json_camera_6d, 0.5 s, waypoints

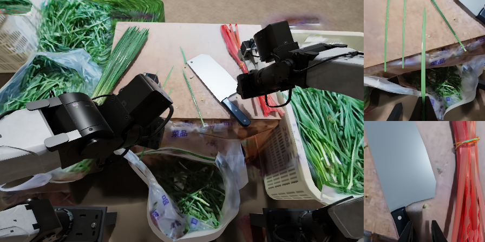R 186 -96 591, -16 3 99, 96 -22 16, 26. L -74 15 483, 18 -2 98, 96 23 -17, 5. Camera 561, 0 -41 -91
{"right": {"position": [0.186, -0.096, 0.591], "rotation": [-0.219, -0.976, -0.001, 0.963, -0.216, 0.164], "gripper": 0.026}, "left": {"position": [-0.074, 0.015, 0.483], "rotation": [0.224, -0.973, -0.056, 0.958, 0.230, -0.172], "gripper": 0.005}}

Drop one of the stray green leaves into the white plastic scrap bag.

{"right": {"position": [0.094, -0.110, 0.578], "rotation": [-0.203, -0.956, -0.210, 0.959, -0.238, 0.157], "gripper": 0.026}, "left": {"position": [-0.010, 0.087, 0.441], "rotation": [-0.172, -0.914, 0.367, 0.963, -0.234, -0.132], "gripper": 0.003}}
